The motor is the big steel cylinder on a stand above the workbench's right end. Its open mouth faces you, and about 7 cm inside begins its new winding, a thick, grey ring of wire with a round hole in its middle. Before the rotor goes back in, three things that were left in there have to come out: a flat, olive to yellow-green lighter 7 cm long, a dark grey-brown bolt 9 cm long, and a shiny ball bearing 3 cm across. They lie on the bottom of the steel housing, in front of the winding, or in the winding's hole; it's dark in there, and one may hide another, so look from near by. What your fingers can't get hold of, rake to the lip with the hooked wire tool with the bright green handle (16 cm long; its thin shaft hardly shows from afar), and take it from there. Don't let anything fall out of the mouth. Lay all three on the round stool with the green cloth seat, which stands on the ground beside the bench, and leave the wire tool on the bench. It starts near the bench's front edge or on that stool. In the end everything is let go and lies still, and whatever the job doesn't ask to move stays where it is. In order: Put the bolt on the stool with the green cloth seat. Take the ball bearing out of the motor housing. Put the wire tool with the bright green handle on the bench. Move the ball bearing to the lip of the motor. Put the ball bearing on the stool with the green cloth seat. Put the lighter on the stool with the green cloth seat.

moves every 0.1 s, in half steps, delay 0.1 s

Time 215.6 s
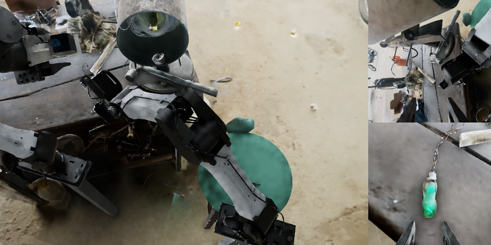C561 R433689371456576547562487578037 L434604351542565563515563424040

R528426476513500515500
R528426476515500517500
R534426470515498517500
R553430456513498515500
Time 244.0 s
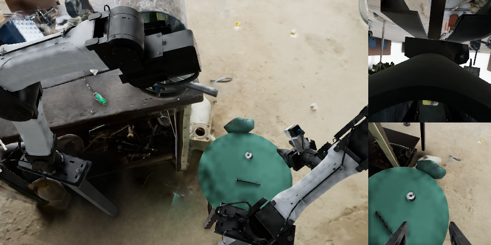C561 R586720351461567563583495556056 L478602372500531595401512496032

L504500494
L502500496
L502500496
L502500496
L502500496
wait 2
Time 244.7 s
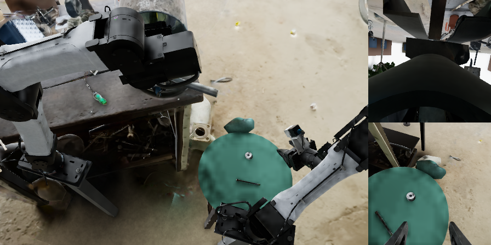C561 R586720351461567563583495556056 L479602371500531595401512496032

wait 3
L500498504498498498495
L498498506496498498495
L497498508494498498494
L495500510492498499500
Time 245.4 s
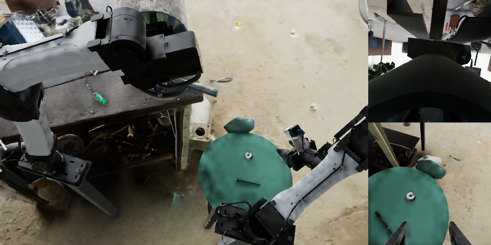C561 R586720351461567563583495556056 L479602371501532595401513496027

L495500510494498500500
L493502510
L493504508
L494504506
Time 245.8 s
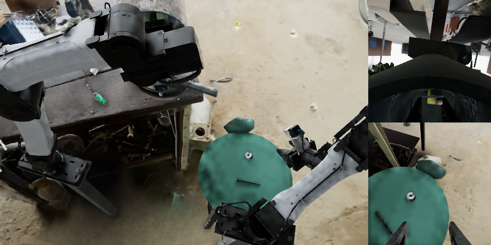C561 R586720351461567563583495556056 L479601371501533595401514496026

L494504506
L494504506
L496502504
L496502502
hold
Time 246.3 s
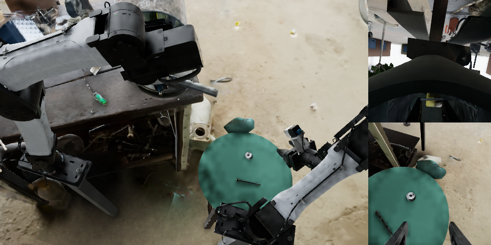C561 R586720351461567563583495556056 L479602372500534594401514495026

hold
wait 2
L498500500500500500495
L498500500500500500495
L498500500500500500492
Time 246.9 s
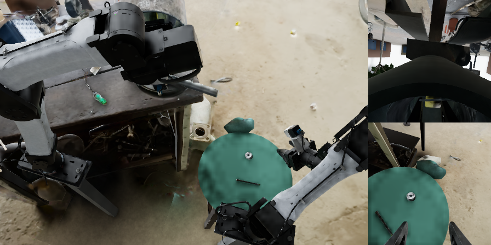C561 R586720351461567563583495556056 L479602372500534594401513495021

L498500500500500500492
L498500500500500500492
L498500500500500500493
L498500500500500500495
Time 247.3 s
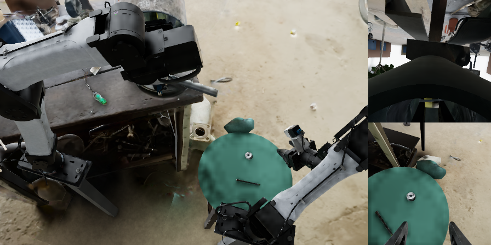C561 R586720351461567563583495556056 L479602372500534594401513495017

L498500500500500500495
L499496492504502500506
L501494484508504501500
L502490472512506501500
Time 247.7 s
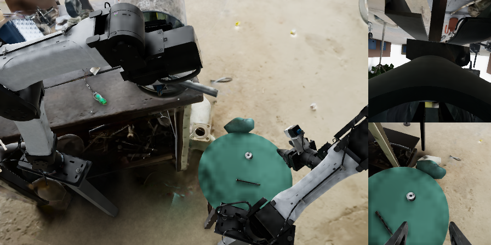C561 R586720351461567563583495556056 L479602372500532595401512495017

L503486464512510499500
L503484454510512497500
L505482454509512493500
L505482462509510491500
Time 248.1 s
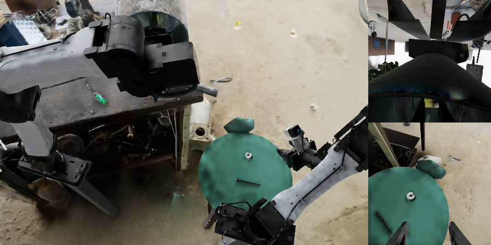C561 R586720351461567563583495556056 L479602366505528596400509503017

L500482472507508492500
L498482476507506492500
L500480476505506490500
L498480478505506490500
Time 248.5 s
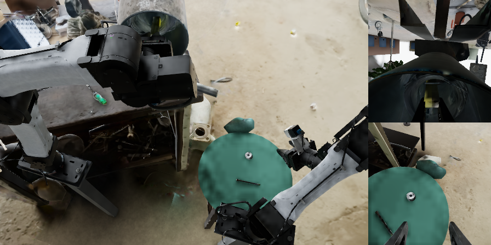C561 R586720351461567563583495556056 L480601362508527596401509506017

L496480478505506490500
L495480480505506490500
L497480486505504490500
L497482492505502492500
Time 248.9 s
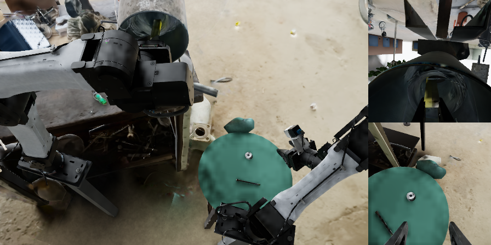C561 R586720351461567563583495556056 L480601360511527596401509509017

L498482494505500492500
L498482496505500492500
L498482496505500492500
L498482496503502490500
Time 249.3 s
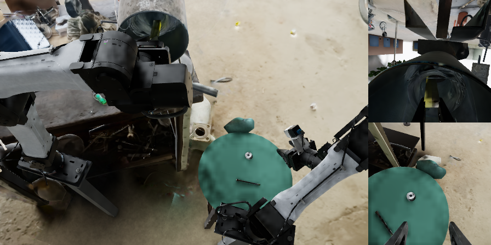C561 R586720351461567563583495556056 L480601359512527596401510509017

L498482496503500492500
L498484498503500492500
L498488500502500494500
L500496500
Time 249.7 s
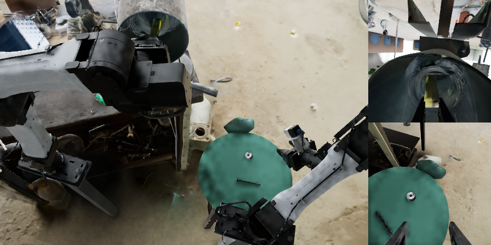C561 R586720351461567563583495556056 L480599359513526596401512510017

hold
hold
hold
hold
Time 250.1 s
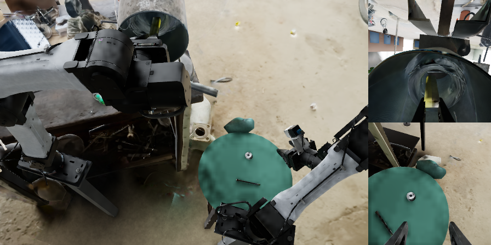C561 R586720351461567563583495556056 L479599359513525596401513510017

hold
hold
hold
hold
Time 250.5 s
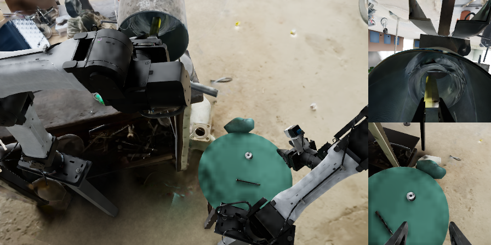C561 R586720351461567563583495556056 L479599359513525596401513510017

hold
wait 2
L499500482498506496500
L500500466495512490500
L500500446491518483500
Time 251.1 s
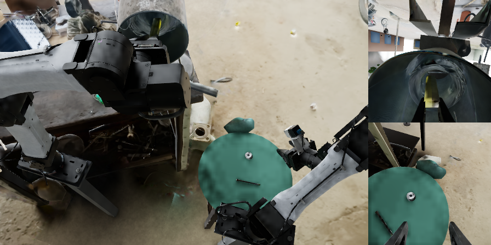C561 R586720351461567563583495556056 L479599355517525595402514514017

L500500436485520479500
L505508424478524476500
L510518416471526478500
L509522434473520484500
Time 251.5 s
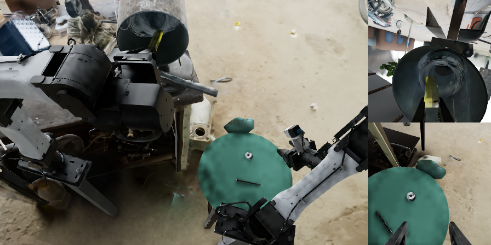C561 R586720351461567563583495556056 L479598345532528591406524525017

L518542443471516488500
L526560448470514492500
L527562454472514494500
L534572466476510496500
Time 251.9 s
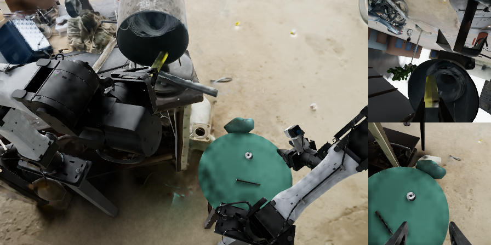C561 R586720351461567563583495556056 L481604337540535585409528531017

L537576485478504498500
L541586493482500505500
L536570497484500503500
L540576499485500507500
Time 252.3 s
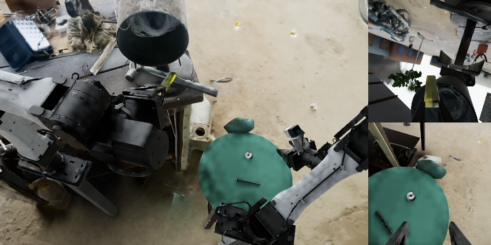C561 R586720351461567563583495556056 L485615335541541581410530530017

L546588499487500509500
L550602500487500513500
L546588497487502511500
L546586497487502511500
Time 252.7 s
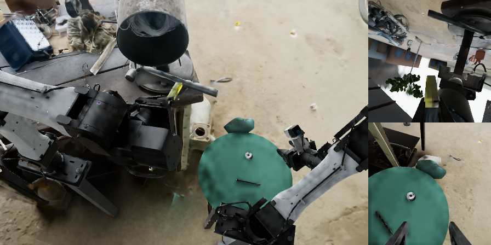C561 R586720351461567563583495556056 L489626336538545581408526529017

L546588497487502511500
L548600499487502513500
L542590499487502513500
L542590499487502511500
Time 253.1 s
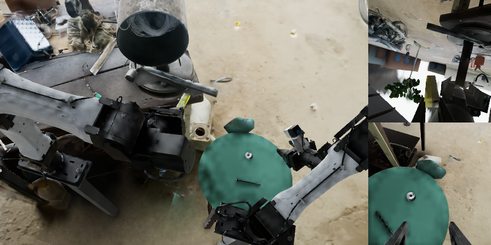C561 R586720351461567563583495556056 L494637336536550579407522528017

L544590499485502509500
L546604501487502513500
L538592501487502513500
L538594499487504511500
